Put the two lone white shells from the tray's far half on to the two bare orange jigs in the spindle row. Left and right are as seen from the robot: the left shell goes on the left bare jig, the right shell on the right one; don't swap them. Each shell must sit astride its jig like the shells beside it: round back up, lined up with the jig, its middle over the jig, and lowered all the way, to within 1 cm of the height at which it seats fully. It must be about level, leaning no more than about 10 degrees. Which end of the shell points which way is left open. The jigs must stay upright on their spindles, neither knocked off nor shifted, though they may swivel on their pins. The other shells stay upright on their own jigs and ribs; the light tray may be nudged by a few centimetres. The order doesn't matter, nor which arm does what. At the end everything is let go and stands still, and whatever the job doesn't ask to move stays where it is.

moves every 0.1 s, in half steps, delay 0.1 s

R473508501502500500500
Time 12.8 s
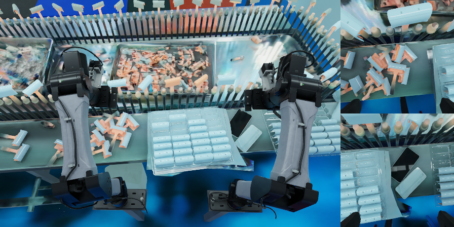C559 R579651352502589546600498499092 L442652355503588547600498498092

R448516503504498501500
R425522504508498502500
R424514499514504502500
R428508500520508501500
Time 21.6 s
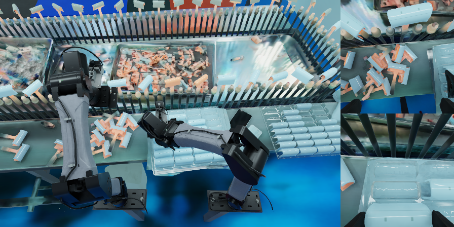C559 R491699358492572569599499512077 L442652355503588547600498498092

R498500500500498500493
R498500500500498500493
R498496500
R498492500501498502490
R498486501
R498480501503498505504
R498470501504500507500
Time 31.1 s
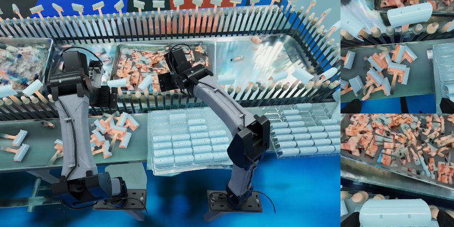C559 R505664390483574565596499526091 L442652355503588547600498498092

R495472497505498503500
R498458485505498503500
R504454460507500506500
R512450437507502506500
R520458414509504506500
R528476408509510506500
R531492425507512506500
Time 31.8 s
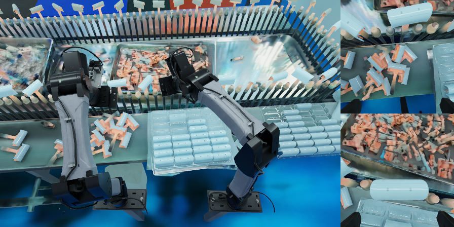C559 R506661381481574565596500528091 L442652355503588547600498498092

R530514448511516507500
R528528462512518509500
R524530471514516510500
R514532485515516512500
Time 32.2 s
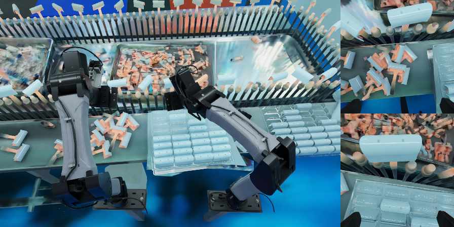C559 R512669369485575564597499524091 L442652355503588547600498498092

R509534498519518513500
R503532503519516513500
R498532510519514513500
R490522516519512513500
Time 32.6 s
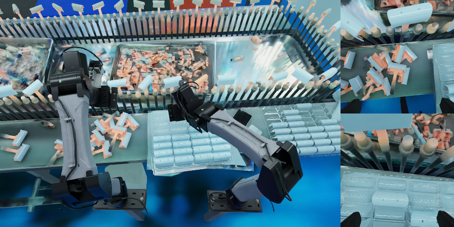C559 R515681366488574566598500518091 L442652355503588547600498498092

R487516517519510513500
R487510519517510513500
R489502518516508510500
R488504515513508507500
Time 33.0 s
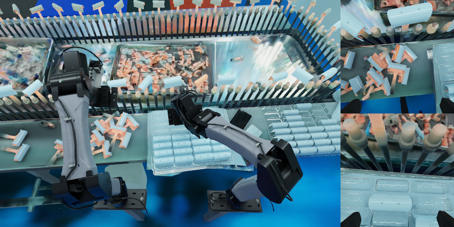C559 R514687366487571569599502516091 L442652355503588547600498498092

R488508515511506507500
R488512514507506504500
R491518512506506501500
R491520510504504501500
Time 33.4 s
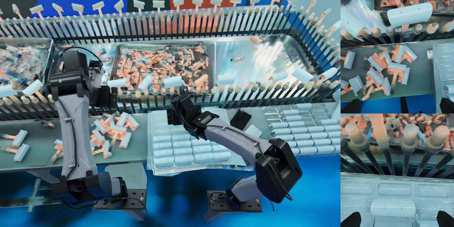C559 R513688367486569571599504515091 L442652355503588547600498498092

R492520508504504501500
R491520510504504501500
R492514508504504501500
R494510507504504501500
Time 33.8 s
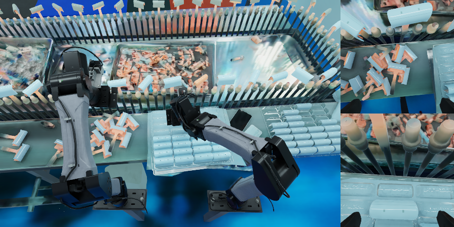C559 R512690368486569571599504515091 L442652355503588547600498498092

R495504505504504501500
R497504505504504501500
R497506505
R497506505
